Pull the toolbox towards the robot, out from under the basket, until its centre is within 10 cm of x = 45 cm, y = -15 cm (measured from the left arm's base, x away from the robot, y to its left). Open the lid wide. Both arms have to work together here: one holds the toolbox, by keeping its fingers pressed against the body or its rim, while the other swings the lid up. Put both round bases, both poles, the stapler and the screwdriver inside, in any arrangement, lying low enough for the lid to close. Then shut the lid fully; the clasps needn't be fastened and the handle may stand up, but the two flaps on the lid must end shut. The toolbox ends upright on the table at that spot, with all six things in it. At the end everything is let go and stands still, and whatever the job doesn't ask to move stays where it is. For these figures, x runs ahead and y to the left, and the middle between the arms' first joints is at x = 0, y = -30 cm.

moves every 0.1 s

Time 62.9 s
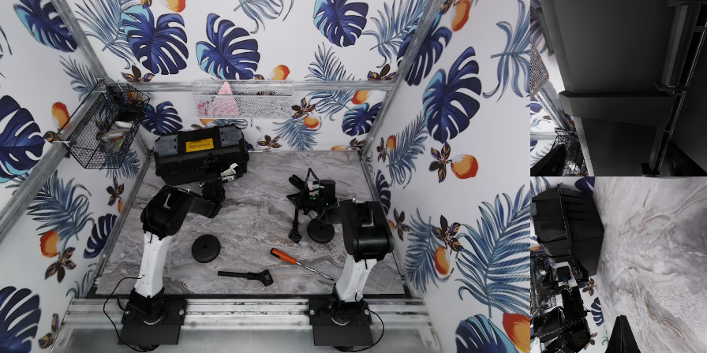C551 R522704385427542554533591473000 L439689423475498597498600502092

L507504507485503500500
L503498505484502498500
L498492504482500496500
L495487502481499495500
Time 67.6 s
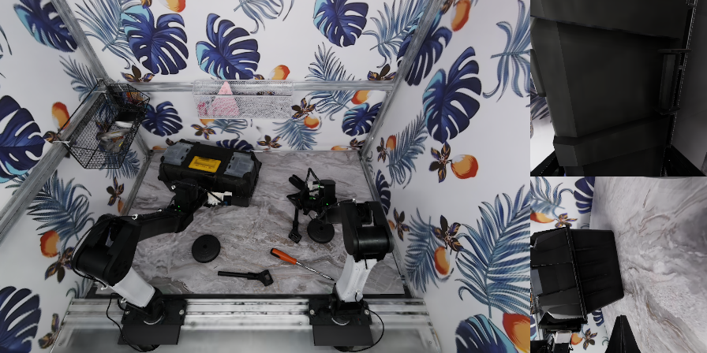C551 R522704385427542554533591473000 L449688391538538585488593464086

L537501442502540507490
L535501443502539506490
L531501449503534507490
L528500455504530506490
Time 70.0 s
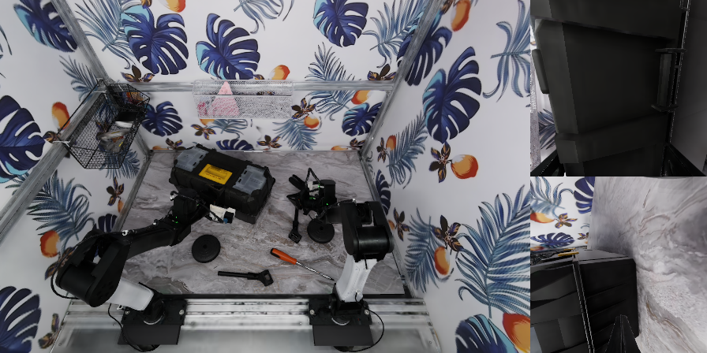C551 R522704385427542554533591473000 L458688376554538575482592466086

L503501496504505507490
L503501496504505507490
L503501496504505507490
L503501496504505507490
L503501496504505507490
L503501496504505506490
L502501497504505506490
L502502498504504506490
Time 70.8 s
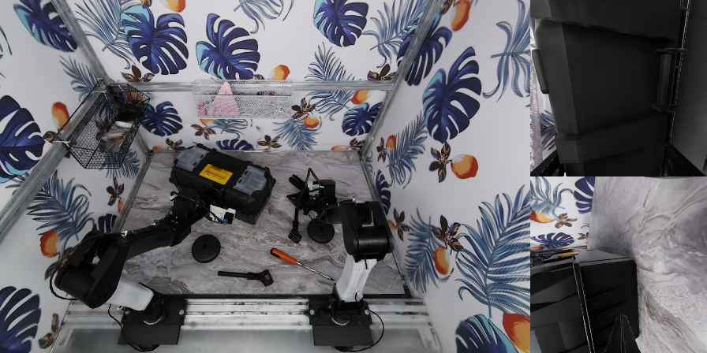C551 R522704385427542554533591473000 L458688376554538575481592466086

L502502498503504505490
L501502498503504505490
L501502498503504505490
L501502498503504505490
L502502498503504505490
L502502498503504505490
L501502498503503505490
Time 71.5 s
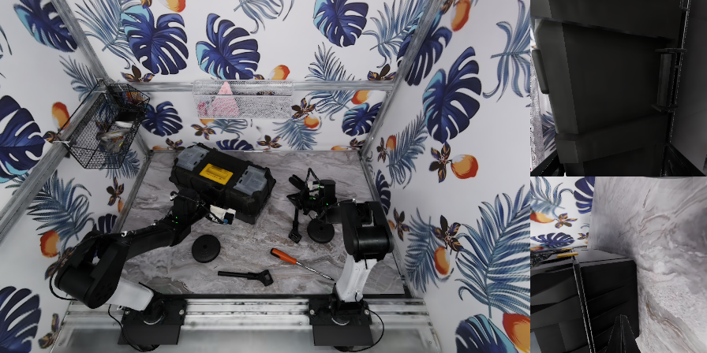C551 R522704385427542554533591473000 L458687376555538575480592467086

L501503498502503504490
L501503499502503504490
L501503499502503504490
L501503499502503504490
R489500505500501500500 L501501499501501502490
R478500510499502500500 L500498499500500500490
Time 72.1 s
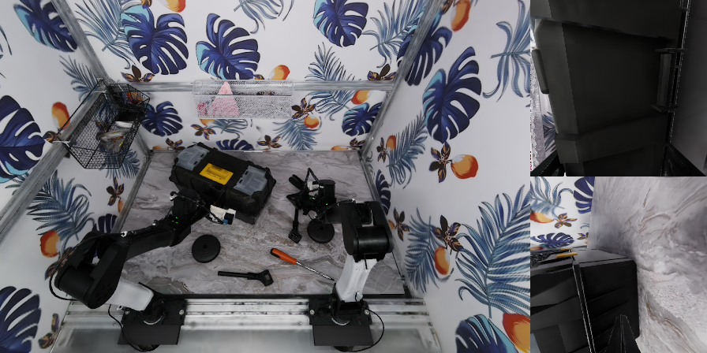C551 R521704385427543553533590473000 L458687376555538574479592468086

R467500513500501500500 L500498499
R463501516500500500500
R471505516
R477506516
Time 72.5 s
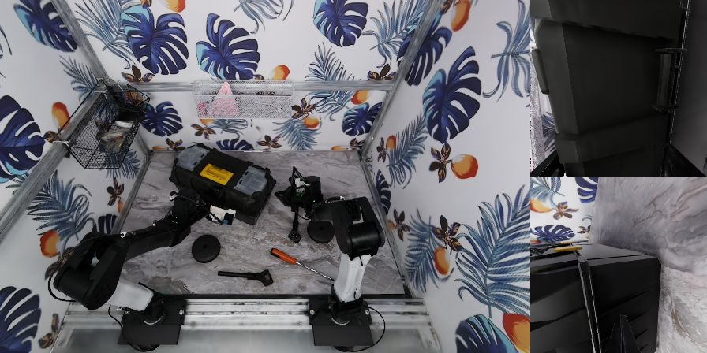C551 R508703388425542551534591475000 L458687375555539574479592467086

R484506514499503500500 L501491502505500498490
R486505513 L502484505508500497490
R492506509 L501483503512500495490
R497506507 L501481503516500493490
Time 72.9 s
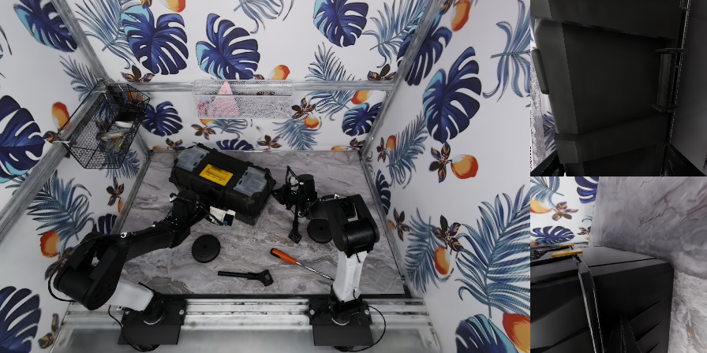C551 R505703390426543552534590474000 L458688375555537575480593469086

R499505505 L501479502520500491490
R499504505 L502475503523500490490
R499504504 L503472504525501490490
R499504504 L503471504525501490490
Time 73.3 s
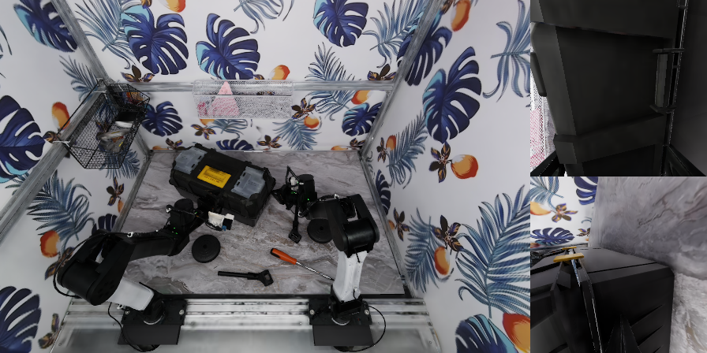C551 R505703390426543553534590473000 L457688373556526579485597479086

R500504504 L502473503525501490490
R500504504 L502475503525501490490
R500504503 L502483502520501491490
R500504502 L502491502516501493490
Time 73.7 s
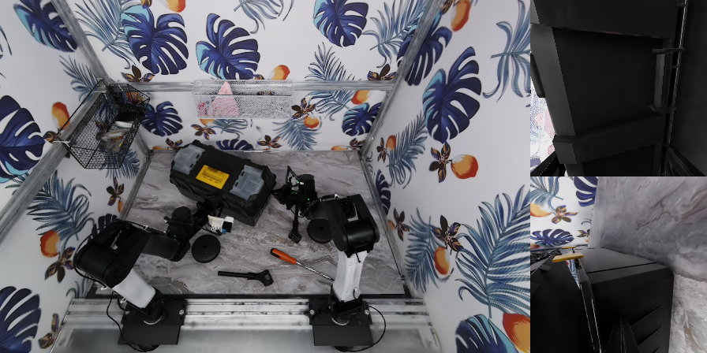C551 R505703390427543553534590473000 L457688372557513581490599491086

R498503501500498501500 L502492501511501495490
R497503499500497501500 L502492502508501497490
R507501494501496501500 L502493502505501498490
R517500490502496501500 L502494502504501498490
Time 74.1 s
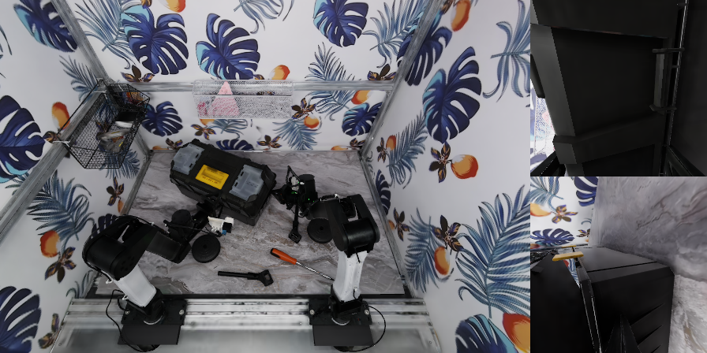C551 R506703390426543552534590474000 L457688372557508582492600496086

R525491486506497503540 L503494502504501498490
R532480486510499504540 L503494502503501499490
R522459489519498507540 L503495502503501499490
R510443491526496508540 L503495503
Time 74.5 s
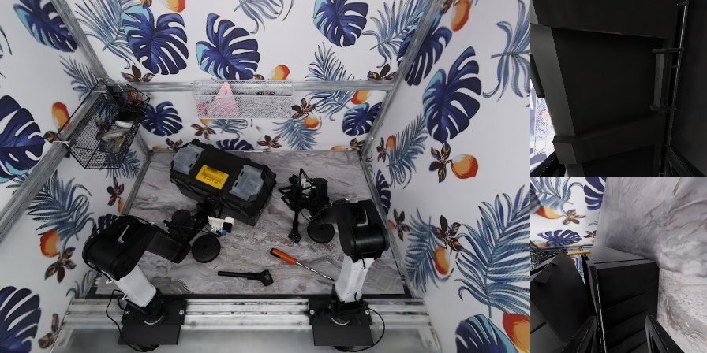C551 R515699386425536556530593480056 L457688372557508582492600496086

R501437491530494509540 L503495503502501499490
R498435490530494510526 L503495503
R499440491528495510510 L503495503
R501444491526497509500 L503494503
